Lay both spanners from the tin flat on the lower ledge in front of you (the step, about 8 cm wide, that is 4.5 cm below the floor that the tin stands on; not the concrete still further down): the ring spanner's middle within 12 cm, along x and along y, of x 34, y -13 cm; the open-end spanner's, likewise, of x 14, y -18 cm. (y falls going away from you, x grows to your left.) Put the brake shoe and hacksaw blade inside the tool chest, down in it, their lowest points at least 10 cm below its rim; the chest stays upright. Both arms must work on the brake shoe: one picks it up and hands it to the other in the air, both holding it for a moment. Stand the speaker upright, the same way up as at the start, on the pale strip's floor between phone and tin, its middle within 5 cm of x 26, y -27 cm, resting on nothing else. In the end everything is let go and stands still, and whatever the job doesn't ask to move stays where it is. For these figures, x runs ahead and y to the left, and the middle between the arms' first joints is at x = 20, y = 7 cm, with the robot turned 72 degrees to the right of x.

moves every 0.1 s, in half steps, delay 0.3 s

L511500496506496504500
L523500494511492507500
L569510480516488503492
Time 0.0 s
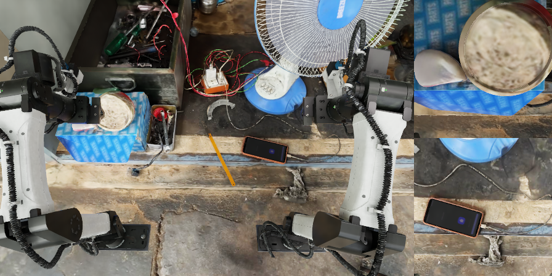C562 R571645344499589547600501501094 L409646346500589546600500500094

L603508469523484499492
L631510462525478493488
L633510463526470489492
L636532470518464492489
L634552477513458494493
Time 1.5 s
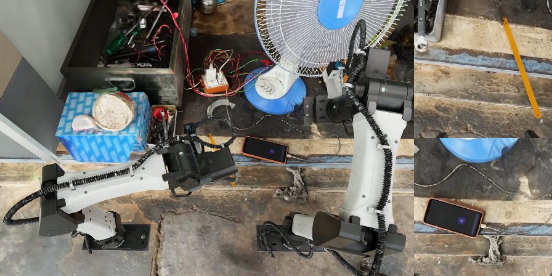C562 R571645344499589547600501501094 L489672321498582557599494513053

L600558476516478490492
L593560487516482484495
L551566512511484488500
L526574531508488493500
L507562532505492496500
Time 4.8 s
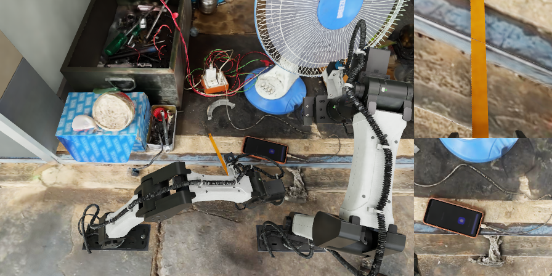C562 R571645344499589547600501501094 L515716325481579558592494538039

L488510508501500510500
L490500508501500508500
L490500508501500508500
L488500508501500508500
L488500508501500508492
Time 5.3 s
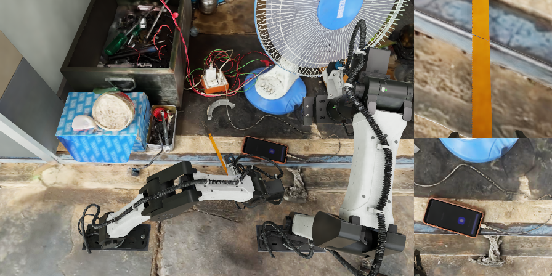C562 R571645344499589547600501501094 L515720326479579557592496539039

L488500508501500508492
L488500508501500508484
L488500508501500508484
L489500506501500508484
L489500506501500508488
L491500503501500508490
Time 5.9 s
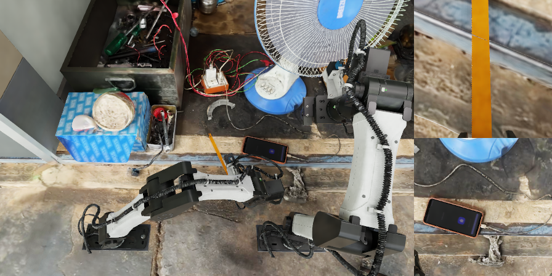C562 R571645344499589547600501501094 L515720326478579557592497539023

L490502501501500508491
L489502499501500508495
L487502500501500508495
L487498500501500508495
L487494500501500508490
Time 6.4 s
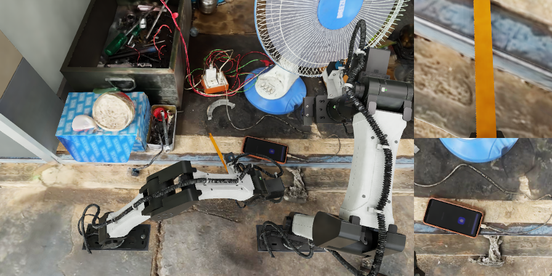C562 R571645344499589547600501501094 L515720327479579557592496539012

L487494500501500508490
L487496500501500510490
L487496500501500510490
L487496500501500510490
L485498499501500510490
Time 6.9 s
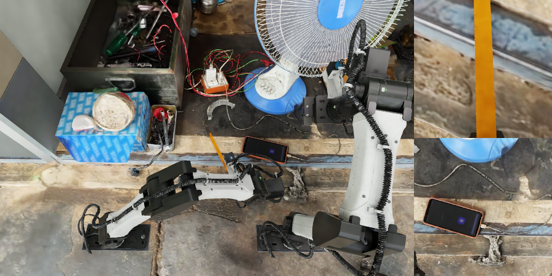C562 R571645344499589547600501501094 L515720327479579557592496539012

L483500500501500510490
L483500500501500510490
L483500500501500510490
L483500500501500510490
L483500500501500510490
L485500499501500510490
L487500500501500508490
L492500501
L496500501
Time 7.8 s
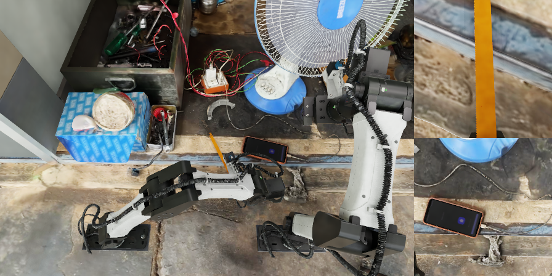C562 R571645344499589547600501501094 L515719327478579557592497539012

hold
hold
L499470498
L502442495502500499490
L502402495510508503490
L502370495517516507490
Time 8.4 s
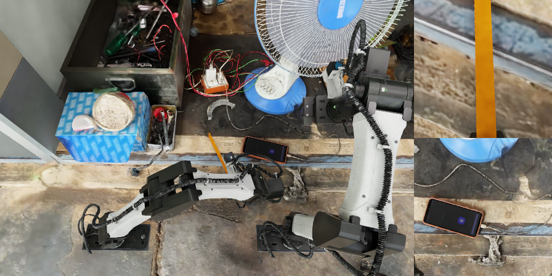C562 R571645344499589547600501501094 L514719327476579557592499539012

L500346494522522507490
L502324489523526505490
L502342487518524502490
L499372490515518501490
L496440493504508501490
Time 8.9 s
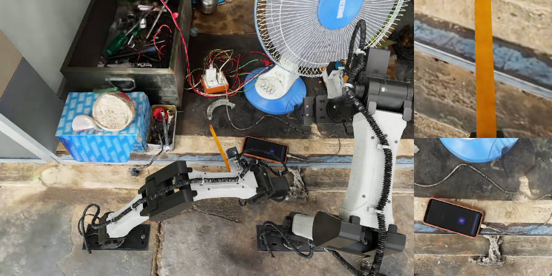C562 R571645344499589547600501501094 L514707327474574562594504535012

L497492492497502497490
L501500491496500493490
L503498490496500493490
L504498488496500493490
L504498488496500493490
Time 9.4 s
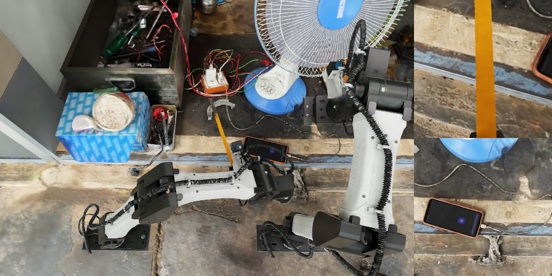C562 R571645344499589547600501501094 L514694327477570567596504528012

L504498488496500493490
L504498488496500493490
L504498488496502493490
L504496492496500495490
L502496493498500494490
L504494492498500494490
L504494492498500494490
L504494494498500494490
L502494495498500494490
L504494492498500494490
L504496492498500494490
L504494492498500494490
L504494494498500494490
L491460499
L479424505
L463376510
L451332517499502492490
L433304525504498486490
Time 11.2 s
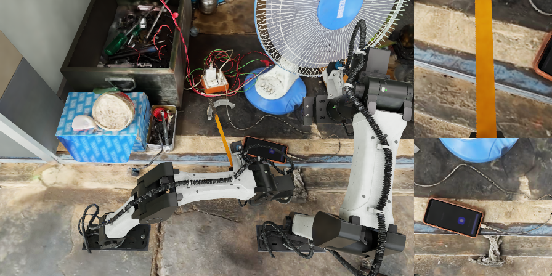C562 R571645344499589547600501501094 L514694326477571566596505528012

L416304527506498485490
L414340532507494477490
L419374536509494470490
R492502507505504496500 L411398537509492457490
R482506515509510490500 L409412537507490447490
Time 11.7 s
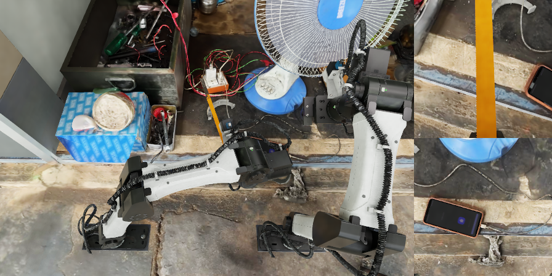C562 R571645344499589547600501501094 L507668331481572567595497530012

R445526530510514492500 L406416547514488430490
R412536541511518494500 L408412559522486416490
R390554557509524497500 L407416568530484409490
R386570569508532497500 L414412576537484405490
R387574577510538499500 L425412583542486405490
